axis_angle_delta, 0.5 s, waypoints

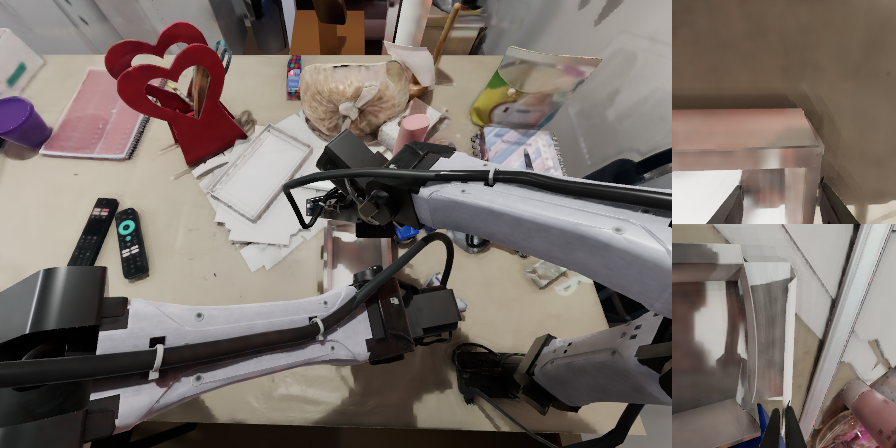R 280 -56 63, 36 0 -93, 93 3 36, 2. L 68 -44 16, -3 -2 -100, -100 -3 3, 47. Camera 52 -3 550, 38 2 -92, 3 -100 -1

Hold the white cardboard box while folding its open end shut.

right position: 0.3 0.2 1.2; rotation: 0.03 -1.00 0.00 1.9; gripper: 0.0
left position: -0.1 1.2 -1.1; rotation: 0.97 0.24 0.00 2.6; gripper: 4.6
